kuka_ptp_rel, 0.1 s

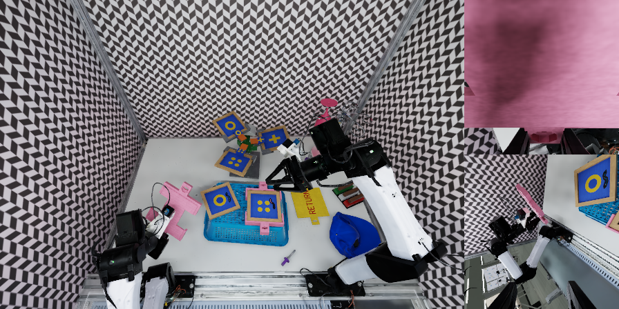R joints 28 86 115 -86 -52 35, 195 -55 397, -7 84 -53, 11 -52 -84, 51. L joints 12 32 53 -81 8 42, 128 308 191, 51 -4 -86, -47 -85 -24, 32. Camera -107 58 905, 63 1 -78, -1 -100 -1

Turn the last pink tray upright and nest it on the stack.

R: PTP_REL {A1 0.49, A2 -1.70, A3 -1.19, A4 0.07, A5 -1.17, A6 2.78}
R: GRIP(52.4)
L: PTP_REL {A1 -0.44, A2 -0.99, A3 -0.16, A4 1.19, A5 0.83, A6 0.47}
L: GRIP(0.0)
